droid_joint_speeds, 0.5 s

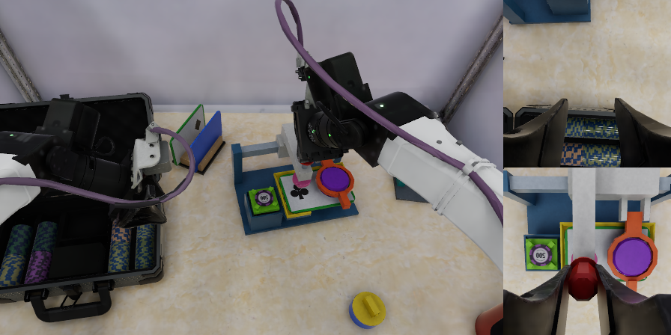R joints 28 103 98 -42 12 12, 431 -114 220, 66 14 -73, 19 -98 -1, 22. L joints -9 91 76 -50 47 60, 334 153 182, 16 -76 -63, -98 -20 -1, 46. Camera 8 5 719, 61 -2 -79, -1 -100 2

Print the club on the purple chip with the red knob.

[0.03, 0.02, 0.03, -0.04, 0.02, 0.03, 0.60, 0.00, 0.00, 0.00, 0.00, 0.00, 0.00, 0.48]
